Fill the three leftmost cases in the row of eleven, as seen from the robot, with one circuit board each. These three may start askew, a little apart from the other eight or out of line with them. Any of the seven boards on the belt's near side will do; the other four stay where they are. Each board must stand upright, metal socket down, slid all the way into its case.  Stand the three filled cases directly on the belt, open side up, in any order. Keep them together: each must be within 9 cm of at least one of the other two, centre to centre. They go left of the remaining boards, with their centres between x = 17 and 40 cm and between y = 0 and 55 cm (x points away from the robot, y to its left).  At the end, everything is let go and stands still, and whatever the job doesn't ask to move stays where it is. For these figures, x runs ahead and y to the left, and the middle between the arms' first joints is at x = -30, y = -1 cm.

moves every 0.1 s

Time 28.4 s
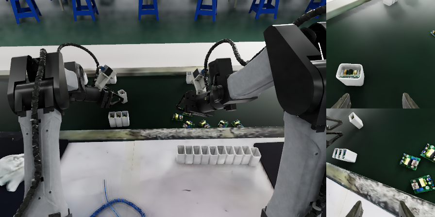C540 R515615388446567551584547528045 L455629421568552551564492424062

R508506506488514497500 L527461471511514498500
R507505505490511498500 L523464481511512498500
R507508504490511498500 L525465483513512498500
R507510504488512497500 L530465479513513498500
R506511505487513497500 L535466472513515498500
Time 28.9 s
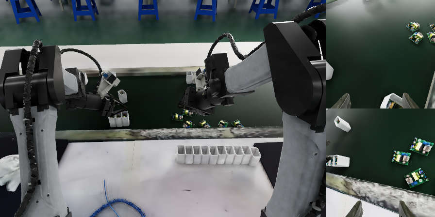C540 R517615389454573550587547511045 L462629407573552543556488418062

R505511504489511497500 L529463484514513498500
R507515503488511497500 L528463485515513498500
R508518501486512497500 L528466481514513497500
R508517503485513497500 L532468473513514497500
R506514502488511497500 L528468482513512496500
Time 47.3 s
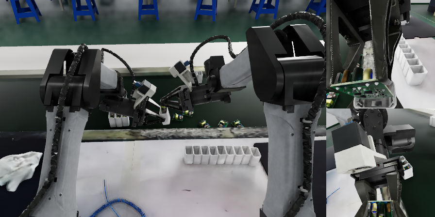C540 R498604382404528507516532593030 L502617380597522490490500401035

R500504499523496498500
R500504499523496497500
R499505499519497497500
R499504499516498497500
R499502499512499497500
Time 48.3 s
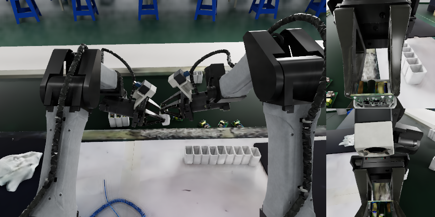C540 R498608380404527509511507599030 L501617380597523490490499401035

R499499498
R499499498
R499499498
R499499498
R499499499
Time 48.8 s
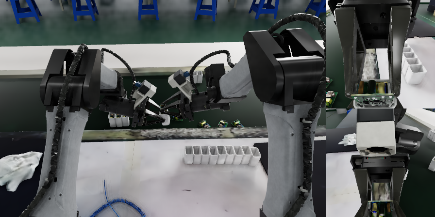C540 R498608380404527509511505599030 L501617380597523490490499401035

R499499499
R499499499
hold
hold
hold
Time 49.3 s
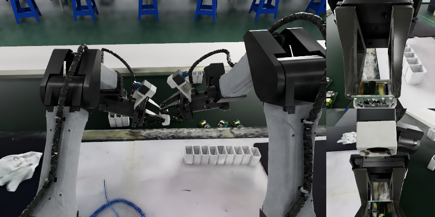C540 R498608380405529510512504599030 L501617380597523490490499401035

hold
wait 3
R500499499499500501516
R500499499499500501516
R500499499499500501511
R501497502 L500503499
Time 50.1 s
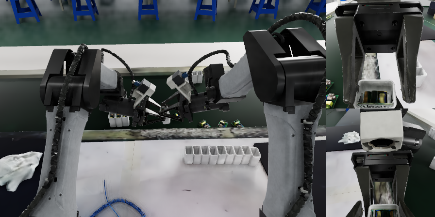C540 R497609379405529509511505599044 L502616380597520490490499400035

R501497502 L500504499
R500497502 L499504499
R502496502 L499504499
R503494502 L499504499
R508489501 L494504504500498503500
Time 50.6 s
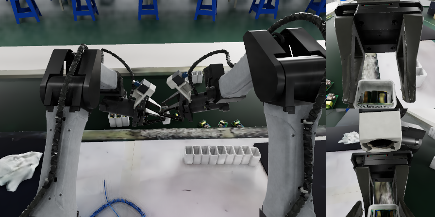C540 R497609379405529509512506599045 L502616380597520490490499400035

R513485500 L487503510500495503500
R518481500501499500500 L477502520500491505500
R521478501502499500500 L467498531502487506500
R520479501502499500500 L464494535502486506500
R518485500501500498500 L465492536502485506500
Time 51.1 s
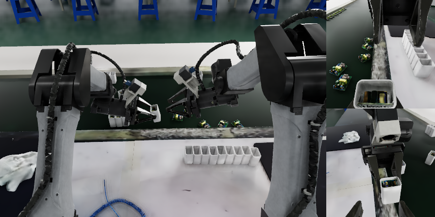C540 R503605379406532510513507599045 L492619386597524502503496400035

R517491500499501496500 L467493536502485506500
R517493502498502494500 L466494536501485507500
R514494503500502494500 L473494530502488506500
R513498506499504492500 L472493531502488506500
R513502507498505490500 L470492534502487506500
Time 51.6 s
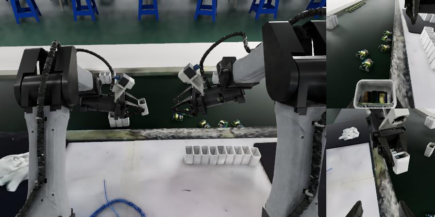C540 R508605379408538511516512598045 L482620395594529516519492402035

R514504511497506487500 L465491538502485507500
R513502511498505489500 L470489533504487506500
R512502510498505490500 L469488536504487506500
R512504509497505490500 L468488538504486507500
R513506509496506490500 L464488542504484507500
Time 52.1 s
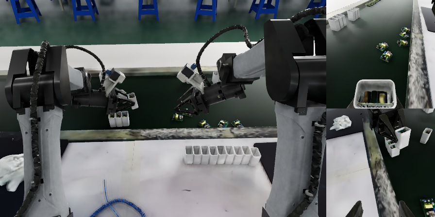C540 R510607381414549513522513597045 L471620405589534530535491407035

R511503509498505492500 L469490535505487506500
R510503507498505494500 L467492535504486506500
R509502507498504495500 L465494538503485507500
R508501507498504495500 L461495542503484508500
R507499507499503496500 L468499535503487506500
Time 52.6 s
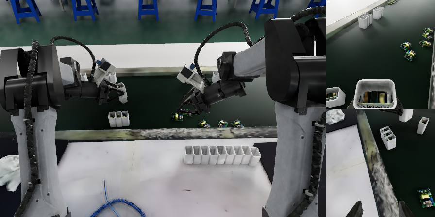C540 R512609382418555514527515595045 L460616416581538544549495413035

R506499506500502497500 L466507533501486506500
R505498506 L465513533499485506500
R505497506 L466512534500485506500
R504497506 L468516531501486506500
R504497505 L472521526502488505500
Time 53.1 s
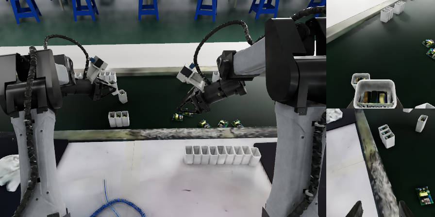C540 R513609382419557515528515595045 L451618423573543553560495420035

R504498504 L480530521502491504500
R503500502 L486536516503494503500
R502501501 L489526513504496503500
L490522512505497504500
L490518512505497504500
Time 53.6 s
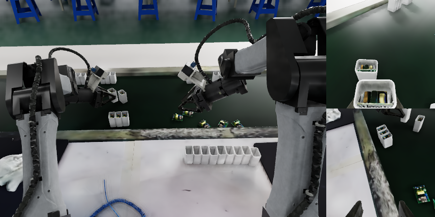C540 R514608383420557516529514595045 L448630426570544555564494424035

L490519512505497504500
L491516511505497503500
L491515511505497503500
L491511511505497503500
L491511511505497503500
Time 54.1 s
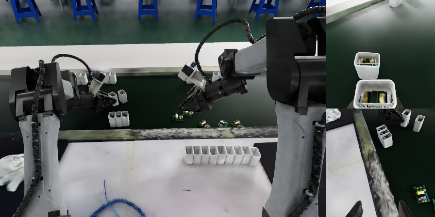C540 R514608383420557516529514595045 L448635426570544556565494424035

L491513510504498503500
L491514509504498503500
L491510509504498503500
L491508509505498503500
L491507510505498504500
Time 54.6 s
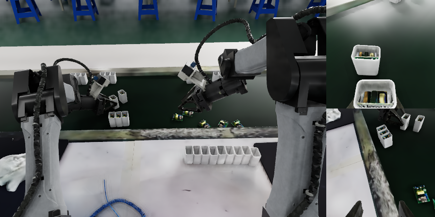C540 R514608383420557516529514595045 L448639426570545556565493424035

L491506510505498504500
L491506510505498503500
L491504510505498503500
L491503510505498504500
L491503510505497503500
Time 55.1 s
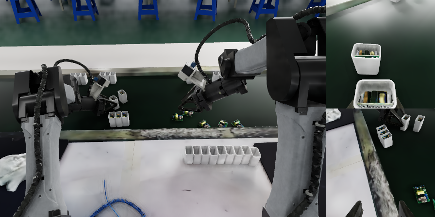C540 R514608383420557516529514595045 L448640426570544556565494424035

L491503510505498503500
L492503508504498503500
L494502505502498502500
L497502502
L499502500
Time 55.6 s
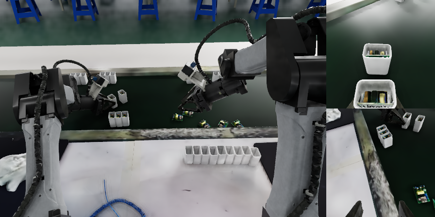C540 R514609383420557516529514595045 L446640429568544559566499425035

L500502499
L501502498
L502502498
L502502498
L501502498
L502502498
L502502498
L501502498
L501502498
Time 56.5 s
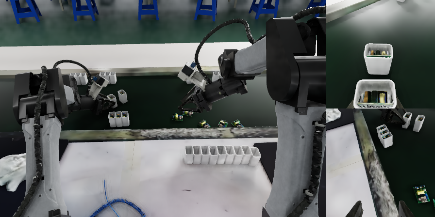C540 R514609383420557516529514595045 L446640429567544560566500425035

L501502498
L501502498
L501501498
L501501498
L501501498
L501501498
R501502501499501498512 L501501498499500500528
R503503502498502496512 L501501498499500500528
R505506504496504493507 L500494501501500500517
R507509504494505491500 L498485505504500501500
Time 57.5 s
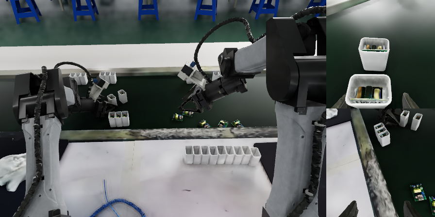C540 R515609385422560517530513594057 L446642427568545558566497425062

R510513504492507488500 L496471506506500502500
R511515503490508487500 L493458507508500502500
R512516503489509486500 L491443503508501502500
R513516502488510485500 L488428501508501503500
R510514500490508488500 L489429501509501503500
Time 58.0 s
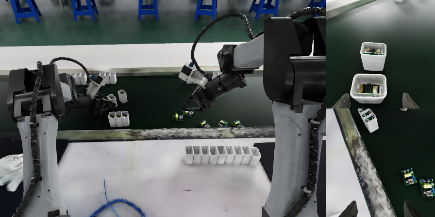C540 R519613389433572519540514590057 L444635426567546558567496426063

R509514499489508487500 L498436490507504502500
R508515499489508487500 L508449478504507500500
R506512499490507489500 L511463477502507500500
R506512498491507489500 L517468476503509500500
R507512497491507489500 L523471475505511501500
